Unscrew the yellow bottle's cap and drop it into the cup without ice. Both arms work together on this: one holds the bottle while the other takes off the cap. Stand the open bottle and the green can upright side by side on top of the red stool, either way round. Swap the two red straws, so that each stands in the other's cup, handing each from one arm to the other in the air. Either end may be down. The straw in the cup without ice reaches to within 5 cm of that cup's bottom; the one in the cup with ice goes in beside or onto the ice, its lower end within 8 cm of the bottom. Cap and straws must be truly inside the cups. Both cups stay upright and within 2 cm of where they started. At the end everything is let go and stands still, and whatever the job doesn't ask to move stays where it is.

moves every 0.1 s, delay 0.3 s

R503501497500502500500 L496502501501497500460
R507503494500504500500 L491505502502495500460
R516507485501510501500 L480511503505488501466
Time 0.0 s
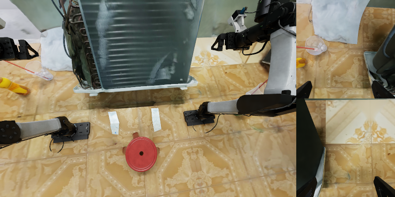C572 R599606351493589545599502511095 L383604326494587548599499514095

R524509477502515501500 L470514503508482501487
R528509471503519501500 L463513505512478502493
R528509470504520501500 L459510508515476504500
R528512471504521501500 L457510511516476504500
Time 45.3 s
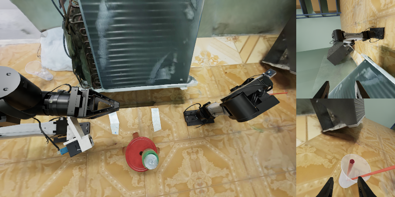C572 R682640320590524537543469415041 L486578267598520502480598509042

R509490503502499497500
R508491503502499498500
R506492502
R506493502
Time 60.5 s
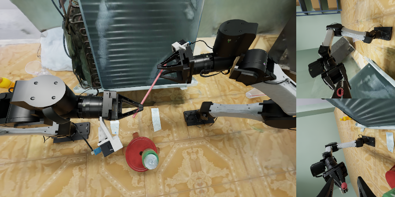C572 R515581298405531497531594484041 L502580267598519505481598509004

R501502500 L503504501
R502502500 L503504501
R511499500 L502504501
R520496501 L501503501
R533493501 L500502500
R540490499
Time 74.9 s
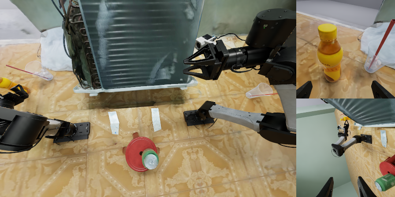C572 R534575298405531497531594483041 L334647304454535582586493551094

L496498497508511512500
L495504495507509509500
L495504495506508508500
L496499498504507508500
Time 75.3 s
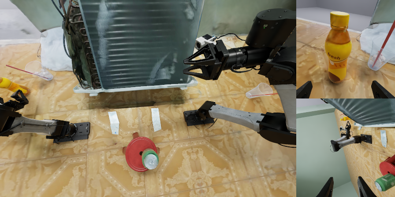C572 R534575298405531497531594483041 L329652301460525588590492543094

L496498498504506508500
L496498498503506507500
L497502497503505505500
L497503497503504505500
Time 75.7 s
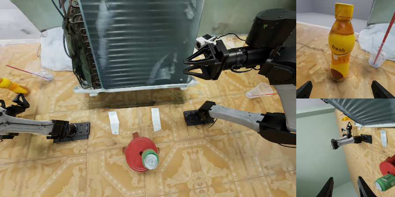C572 R534575298405531497531594483041 L328655299464519591592493538094

L497504497503504504500
L498503498502503503500
L498499499501503503500
L499498500501502502500
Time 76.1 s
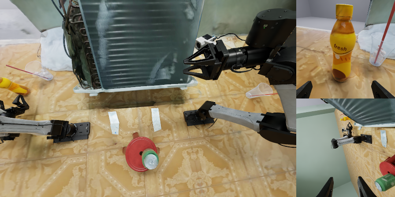C572 R534575298405531497531594483041 L327657298467515593594496534094

hold
hold
hold
hold
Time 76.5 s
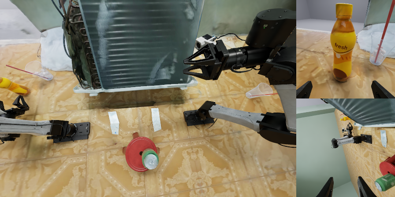C572 R534575298405531497531594483041 L327657297468514594594497533094

hold
hold
hold
hold
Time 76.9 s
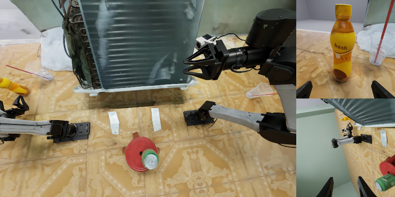C572 R534575298405531497531594483041 L327657297468513594595498532094

L498502504
L497503507500501500500
L493507517500502500500
L490509526500503500500
L488510532499503500500
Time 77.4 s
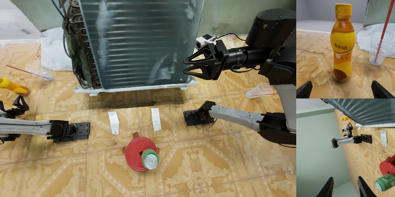C572 R534575298405531497531594483041 L326657297469513594595498532094

L487509532
L486507527
L487508524500497501500
L488507520500496501500
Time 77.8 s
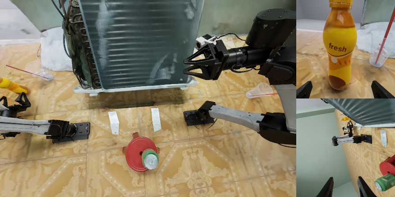C572 R534575298405531497531594483042 L324661305475513596597497526094

L489505518500496501500
L492502513500496501500
L493501509500496501500
L494501505499497500500
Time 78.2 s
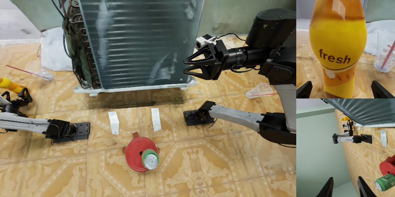C572 R534575298405531497531594483042 L322664313476513596597497525094

L495501503499497500500
L497501502499498500460
L499502501499498499460
L499502501499498499460
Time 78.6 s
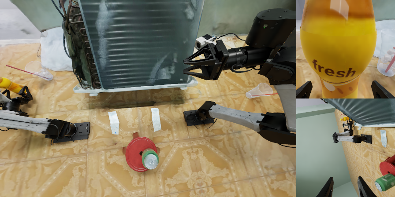C572 R534575298405531497531594483042 L320664315475512596597498526094

L500501501499498499460
L500502501499498499460
L501501501499499499460
L501500500499499499460
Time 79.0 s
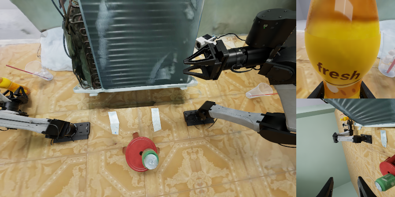C572 R534575298405531497531594483042 L320664315474512596596498526052

L501499500
L501489500
L501479500
L501466499
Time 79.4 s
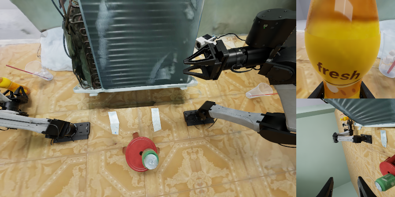C572 R534575298405531497531594483042 L320664316474513596596498527052

L500453499501501503490
L499455500502502506490
L499464501502502507490
L499478501502502506490
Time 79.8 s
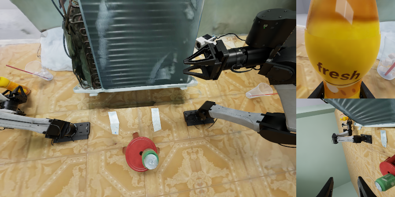C572 R534575298405531497531594483042 L320662315472517595595492529052

L498482501502502507490
L497479501503502509490
L497477501503503510490
L497476502503503510490
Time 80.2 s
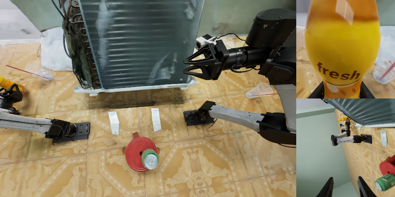C572 R534575298405531497531594483042 L321656315472518594595490530052

L497476502503503511490
L497477502503503511490
L497480502503503509490
L498485501503502507490
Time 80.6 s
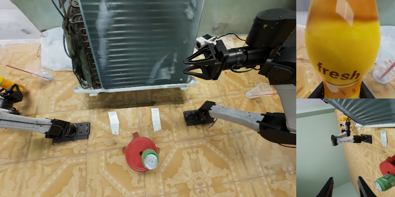C572 R534575298405531497531594483042 L321656315472519594595490530052

L500491501502502505490
L501496500
hold
hold
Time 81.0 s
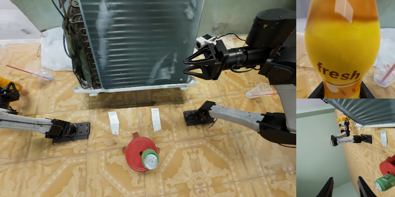C572 R534575298405531497531594483042 L320651316473514595596496528052

L499502500
L499502500
L499502500
L499502499
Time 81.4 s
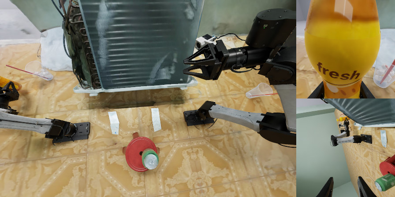C572 R534575298405531497531594483042 L320650316474513596596498526052

L499502499
L499502500
L499502500
L499502500
L503498499500499498490
L508494499501500498490
L518485498503502497490
L529478497504503495490
L537475496505505494490
L541474497506506493490
L542478497506507491490
L542481497506508490490
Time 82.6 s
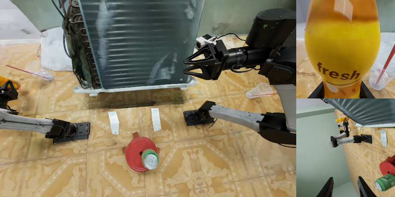C572 R534575298405531497531594483042 L323646316474511596596498526052

L541481497505508491490
L541480498505508492490
L541479498505508493490
L540481499505508492490
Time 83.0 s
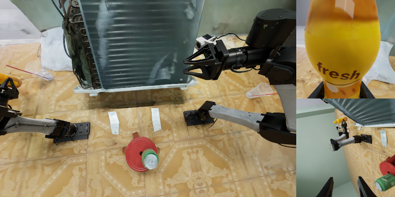C572 R534575298405531497531594483042 L336634314480504598598494520052

L539481500504508493490
L537480500504507494490
L525489500503505494490
L523491500502505492490
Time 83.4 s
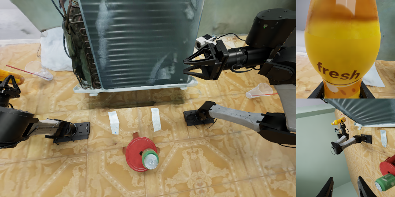C572 R534575298405531497531594483042 L348624313488498599599493511052

L522491501502505491490
L524487501503504493490
L527483501503505495490
L526484501503505494490
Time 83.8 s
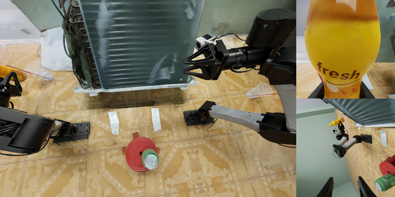C572 R534575298405531497531594483042 L359616313497493600600496503052

L518489501502503493490
L518489501502504492490
L518487501502504492490
L522484501503505492490
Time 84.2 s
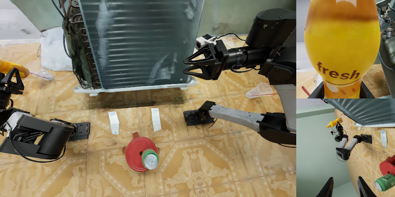C572 R534575298405531497531594483042 L368608313505489599600501495052

L526480501504506494490
L526479500504507494490
L524478500503507494490
L525477499503507494490
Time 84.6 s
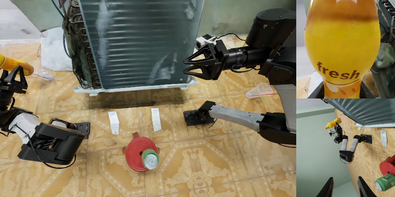C572 R534575298405531497531594483042 L380601313515485598599506486052

L526477499504508494490
L526481498503509492490
L524483498502509491490
L525485497502510490490
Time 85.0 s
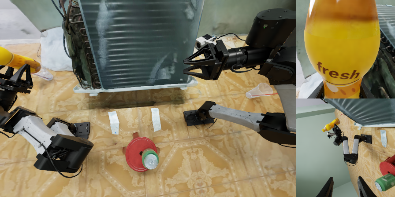C572 R534575298405531497531594483042 L394594311529482594595514473052

L527485497502512490490
L526489497501513489490
L524491498500514488490
L523494499499515487490
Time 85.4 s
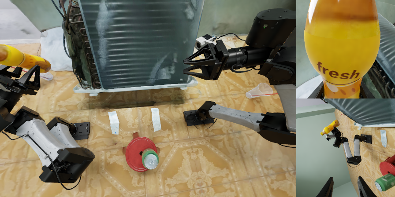C572 R534575298405531497531594483042 L408589308546480587588520458052

L523496500499515487490
L522501502498515487490
L522505504496515487490
L521512508493514487490
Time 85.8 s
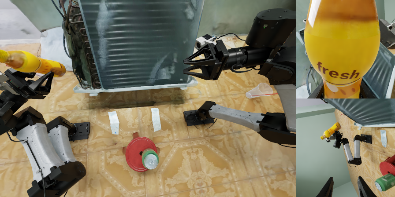C572 R534575298405531497531594483042 L423588302567480571574521436052

L521518512491513488490
L521523516488511490490
L522525519487509491490
L523527518486507493490
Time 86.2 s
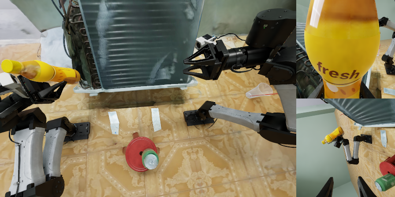C572 R534575298405531497531594483042 L435589296583477550555522419052

L526528517487506495490
L527529515488505498490
L529530513488504500490
L530531510489502502490
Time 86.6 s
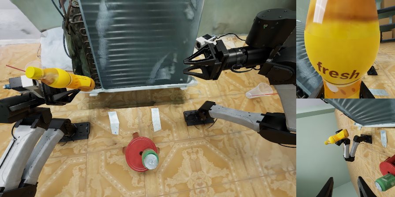C572 R534575298405531497531594483042 L447595292593476527531515406052

L531531507490502503490
L532531506491501505490
L533533506491500506490
L533533504492499507490
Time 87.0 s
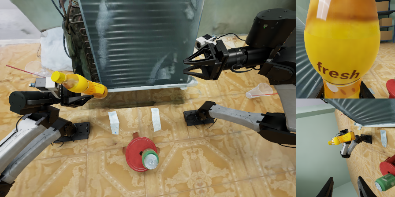C572 R534575298405531497531594483042 L458602289597478512514508401052

L533532502494498508490
R500501500 L533532501495497509490
L533531501497496509490
R497509497499500495500 L534528501498495509490
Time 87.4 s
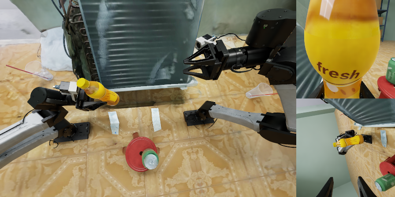C572 R534575298405531497531594483042 L469610285599485502502500400052

R494516496498499490500 L534525502500495509490
R492526492498499482500 L535519504502494508490
R490534492498500476500 L536515505504493507490
R491539490499501472500 L536515506504492507490
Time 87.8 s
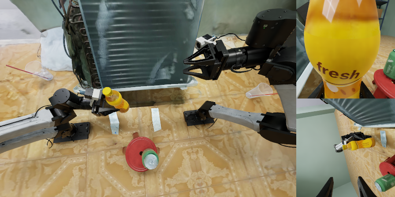C572 R534576298405532496532593483042 L480622280600498498498493400052

R495542491500502471500 L536517506504492507490
R498542492501504470500 L535518508505491507490
R498543493501504469500 L535519509505490506490
R500540491502504470500 L534519509506490505490
